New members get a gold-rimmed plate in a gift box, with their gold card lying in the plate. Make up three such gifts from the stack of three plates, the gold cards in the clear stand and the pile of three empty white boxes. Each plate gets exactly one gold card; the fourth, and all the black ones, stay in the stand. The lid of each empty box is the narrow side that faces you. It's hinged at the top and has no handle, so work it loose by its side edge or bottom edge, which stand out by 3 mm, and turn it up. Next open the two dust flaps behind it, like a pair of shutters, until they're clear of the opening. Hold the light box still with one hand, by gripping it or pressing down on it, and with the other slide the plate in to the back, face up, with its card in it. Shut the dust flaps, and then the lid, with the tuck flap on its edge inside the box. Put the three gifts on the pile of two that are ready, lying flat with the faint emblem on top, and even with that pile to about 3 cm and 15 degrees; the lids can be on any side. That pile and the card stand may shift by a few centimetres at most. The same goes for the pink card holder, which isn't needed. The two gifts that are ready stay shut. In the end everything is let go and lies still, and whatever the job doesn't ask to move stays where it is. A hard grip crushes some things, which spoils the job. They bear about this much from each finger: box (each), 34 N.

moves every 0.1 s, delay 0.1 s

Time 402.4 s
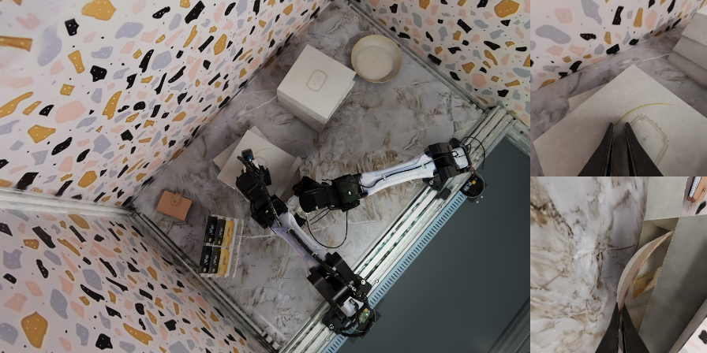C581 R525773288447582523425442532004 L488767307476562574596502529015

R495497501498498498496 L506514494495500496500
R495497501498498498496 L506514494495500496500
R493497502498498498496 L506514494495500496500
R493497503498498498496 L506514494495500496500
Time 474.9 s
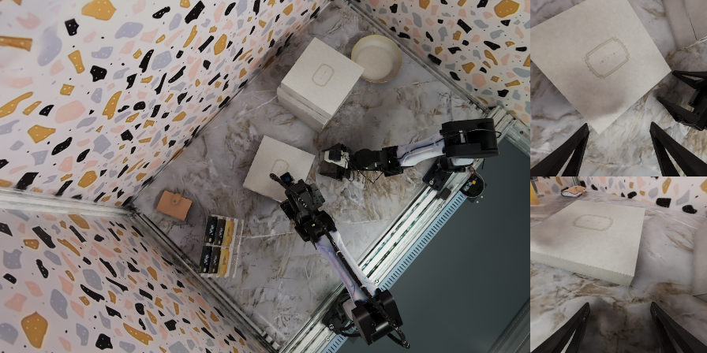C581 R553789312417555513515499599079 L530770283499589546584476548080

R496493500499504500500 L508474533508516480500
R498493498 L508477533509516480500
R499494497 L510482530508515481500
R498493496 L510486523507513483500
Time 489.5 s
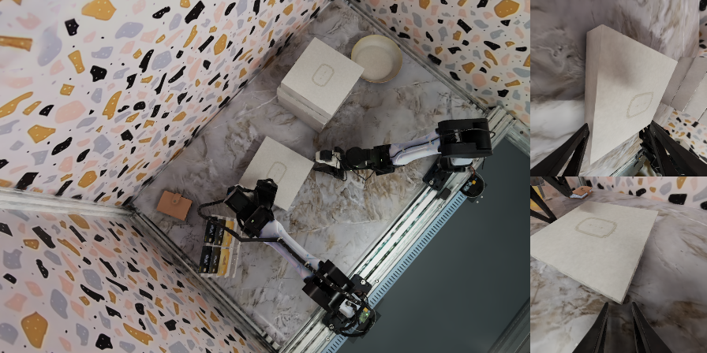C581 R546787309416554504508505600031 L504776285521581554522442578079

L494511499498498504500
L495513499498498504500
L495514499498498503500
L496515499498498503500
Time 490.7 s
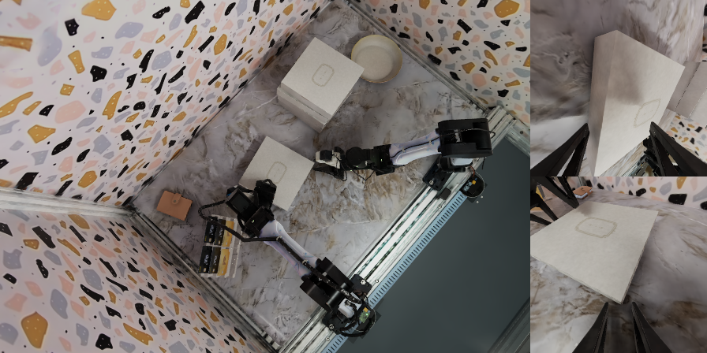C581 R546787309416554504508505600031 L502780285518582554522443579079

L499502500
hold
hold
hold
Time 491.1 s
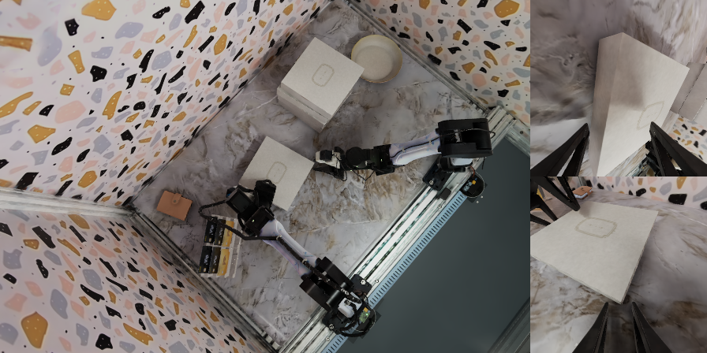C581 R546787309416554504508505600031 L502781285517583553522445580079

L500499507501505500500
L499498513501510500500
R507500507500503500500 L506497523501510500500
R515501515500505500500 L515495529501510500500
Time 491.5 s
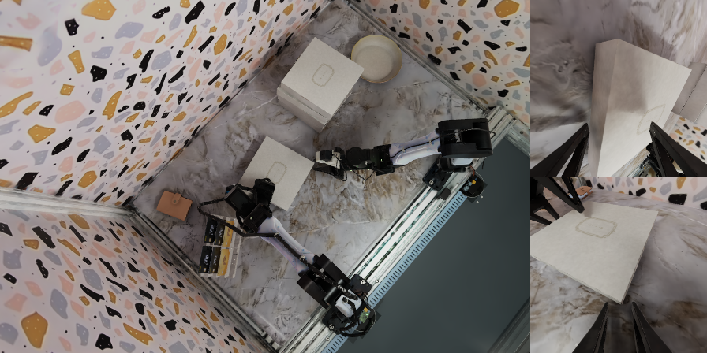C581 R546787309416554504508505600031 L501782288519584552526445580079

R522501521500507500500 L525493531501508499500
R527503526500509500500 L527493534501507499500
R526503526500510500500 L525494533501505498500
R525502524500509500500 L522495532501504498500
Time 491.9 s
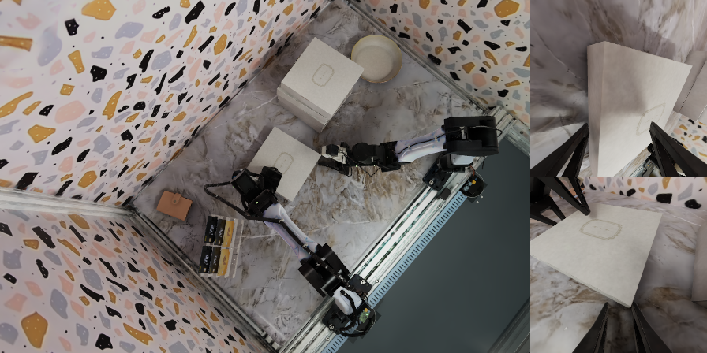C581 R553787316417554510515505599031 L509782299522584550534445577079

R517502517500507500500 L515495522501502498500
R516502516499506500500 L513495519500502498500
R515503514499506500500 L512494518
R516503514499506500500 L512494520501502498500
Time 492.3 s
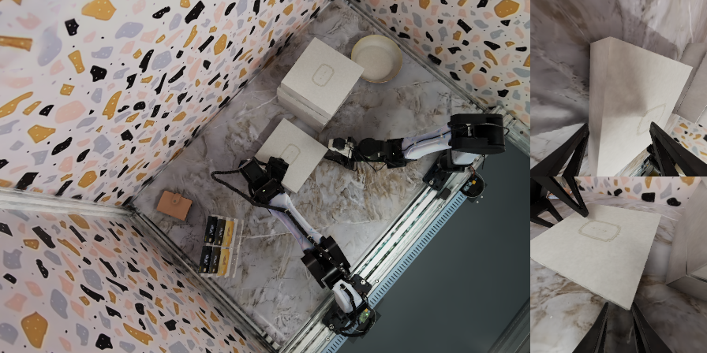C581 R557787321417554515521504598031 L513782305524584549535445576079

R514503511499505500500 L512494516
R512504509499504500500 L510494512
R510504508 L509494510
R509503507 L509494511
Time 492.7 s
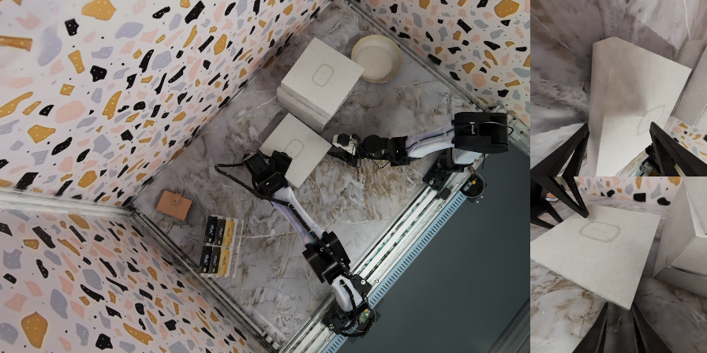C581 R560787324417553518524505597031 L515782309525584549536445575079

R509504507 L509494511
R508503504 L507495508
R508504504 L507495508
R509504504 L507495509
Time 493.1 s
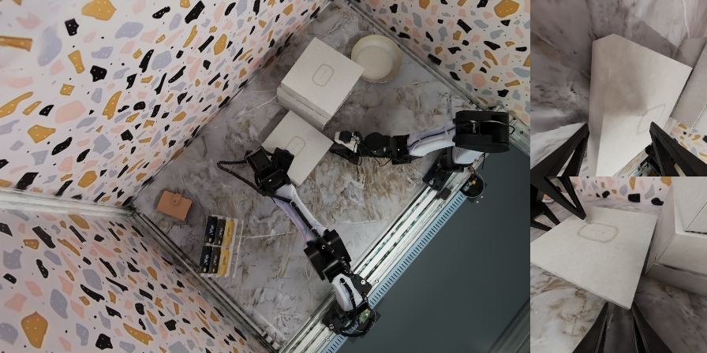C581 R561786326417553520526505596031 L517782311525584549536445576079

R509504504 L507494510
R508505502 L506494508
R506505500 L504493506
R506506499 L504493506
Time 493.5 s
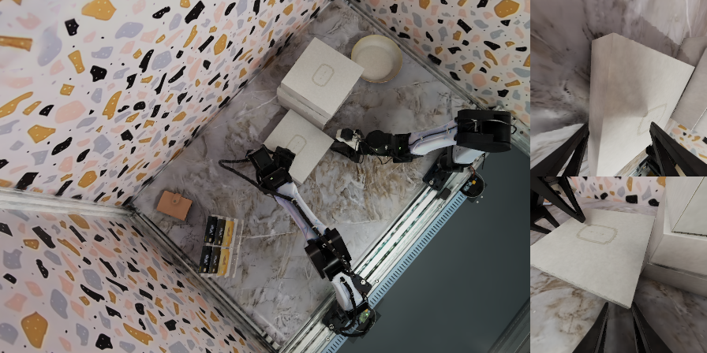C581 R562786328417552520527505596031 L518782312525584548535446576079

R506506499 L503493506
R506506499 L503493506
R505505499 L503493506
R502503499 L503493505502502500500
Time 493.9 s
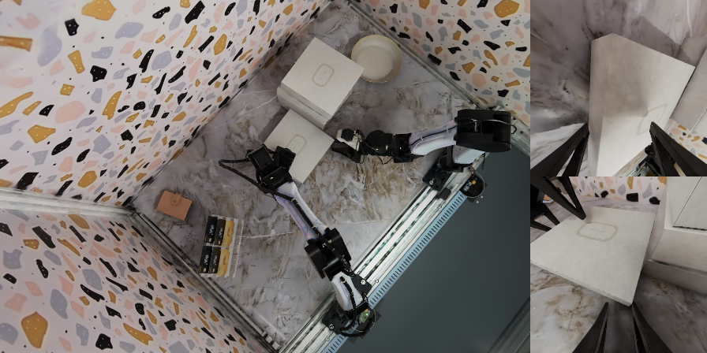C581 R563787327418553519526505596031 L518782313525584548535446577079

L502494505503502500500
L502495504503502500500
L502496504503502500500
L502496504
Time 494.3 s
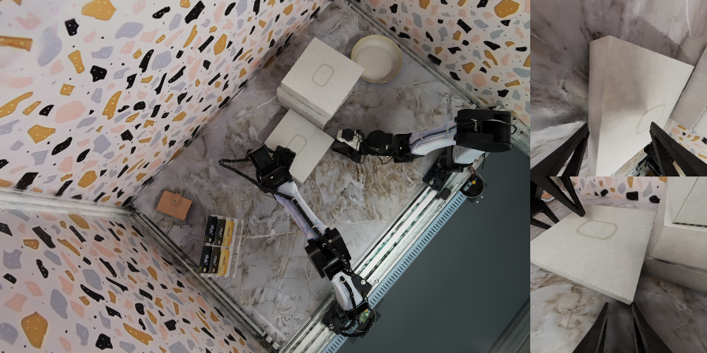C581 R563787327418553519526505596031 L518782313525584548535446577080

L502496504
L502496504
L502496504
L502496504
L501496504
L501497504
L502497504
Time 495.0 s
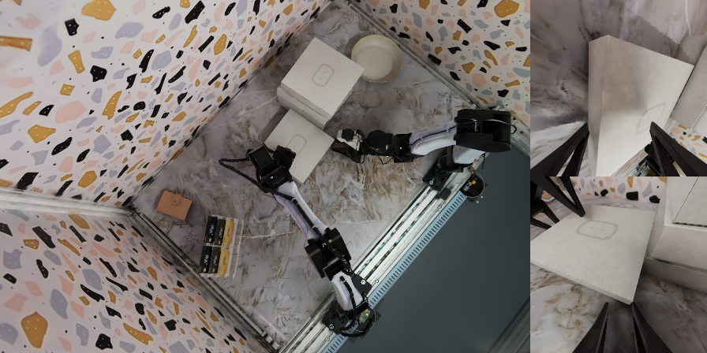C581 R563787327418553519526505596031 L518782313525584548536446576080

L501497503
L501497503
L501497503
L501497503
L501497503
L501498502
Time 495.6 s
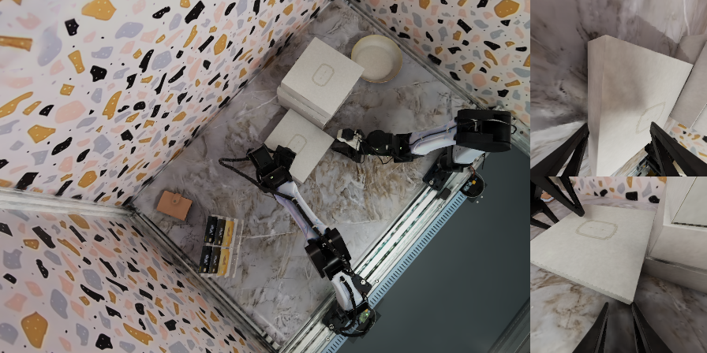C581 R564787328418553520527505596031 L518781313526584548536445575080

L500498502
L501498501
L501498501
L500498501
L500498501
L501498501
L501498501
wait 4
R500501500500500499529 L502499503
R500501500500500499529 L503499505
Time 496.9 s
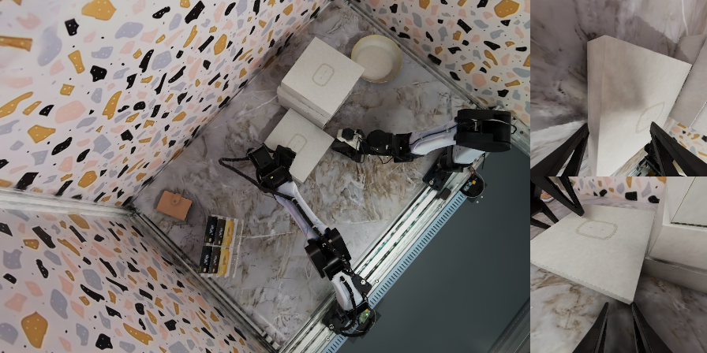C581 R563787328418553519526506596043 L519781313526583549536445575080

R513493498500501499517 L504499506
R526485497 L506499507
R525484497 L505499507
R518482492509501500500 L504499506
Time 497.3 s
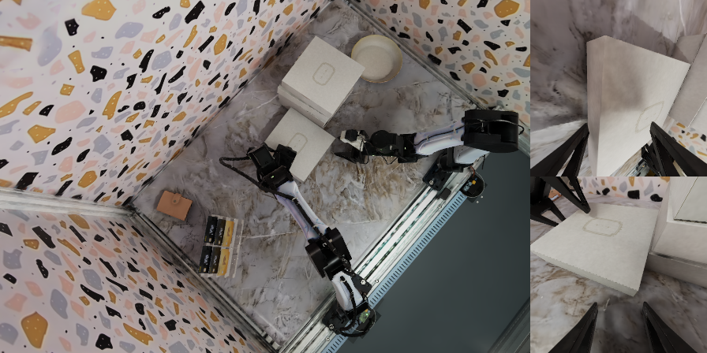C581 R568783326417553518525506597059 L520781314526583549536444575080

R512487487516501499500 L501500504
R508492484522501497500 L500496502
R502492489526502498500 L499492501
R495491495529504499500 L498487501498499501500
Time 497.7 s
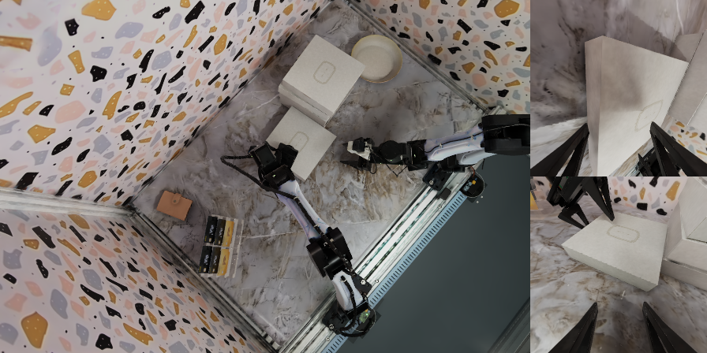C581 R569780316416550520518492598059 L520780315526583550537444574080

R490489496531505500500 L499484500
R486486496531505502500 L500484498496499500500
R483481496531504505500 L501488496495499500500
R483479496531504506500 L502490494494499500500
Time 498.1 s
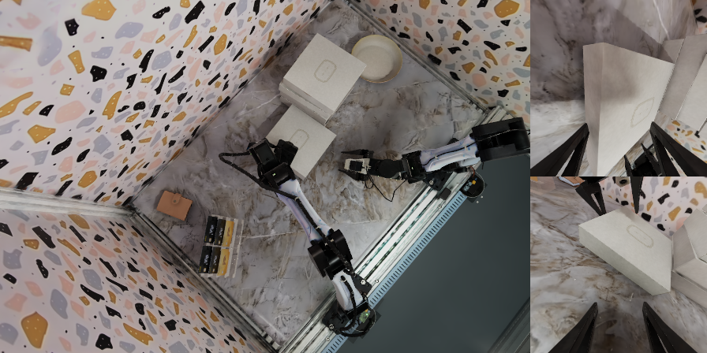C581 R567780310416546530513464592059 L519773317526582552537442573080

R483478494531504506500 L503492494493499500500
R483477492530504506500 L503494493493499500500
R484476492530504506500 L503495493492499500500
R485477492530504506500 L503498493492499500500
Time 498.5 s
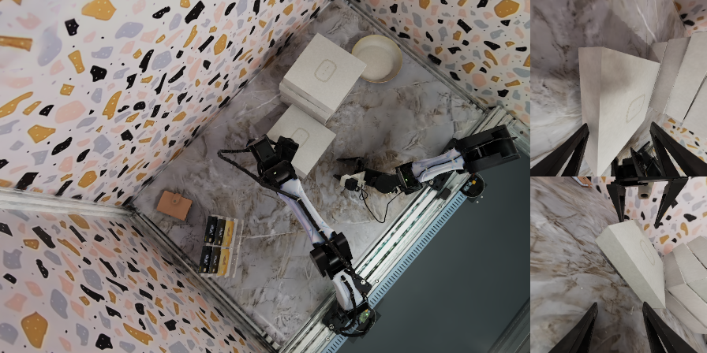C581 R562778304414535537510439579059 L519766318526581553537441572080

R485478492530504505500 L504500493491498500500
R485478490529504505500 L504505492489498500500
R486477490529504505500 L503508491488498500500
R486478490528504506500 L502516489487498500500
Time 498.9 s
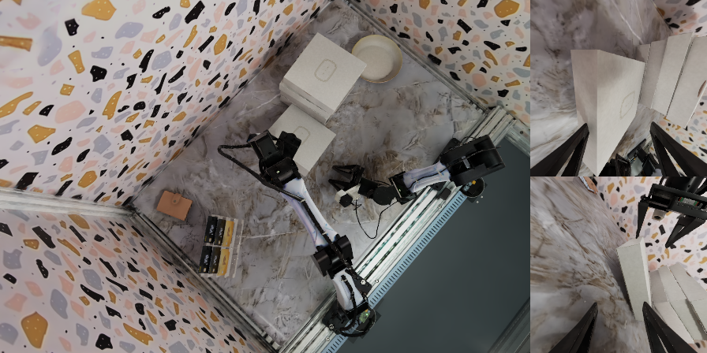C581 R557775298412522542508420559059 L521758321525579556539439569080

R487480492525504505500 L500525486486497499500
R490481495521504505500 L499532483485497499500
R490482502513505505500 L498534483485497499500
R491485506507505504500 L498534483485497499500
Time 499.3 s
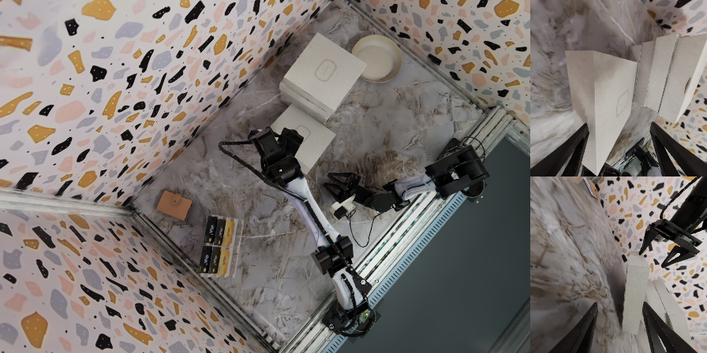C581 R553772293411510544509409540059 L521755321525579557540438568080

R490490509504505503500 L498534483485497499500
R491493509502505502500 L498532483485497499500
R491497511501505502500 L499526485488497499500
R491498512501505502500 L500514488492498500500
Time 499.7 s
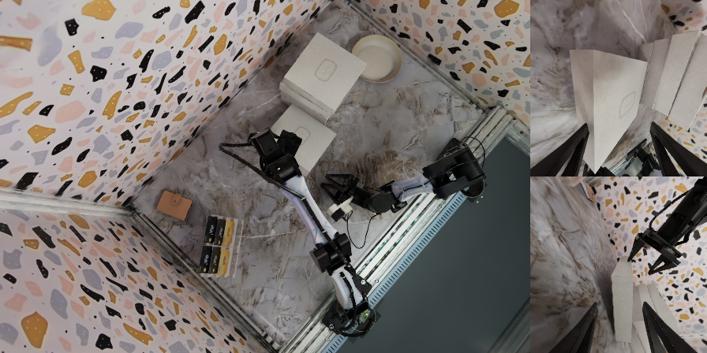C581 R550770293411507545511408537059 L521763319526583549538444574080

R491499511501504501500 L499502491496499501500
R493498509500503501500 L497497493498499501500
R496497508500503502500 L490496491498497501500
R497498507500503501500 L488496492499497502500
